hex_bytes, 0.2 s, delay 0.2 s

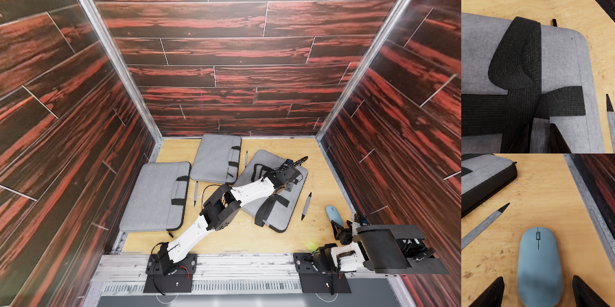R 511 759 191, 0 52 85, 100 2 -1, 74. L 287 728 401, 47 73 50, 83 -17 -53, 20. Camera 801, 0 78 63, 100 1 0

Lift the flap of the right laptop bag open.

7EC8028098067FF80836F7A87D18127F2792806FFF
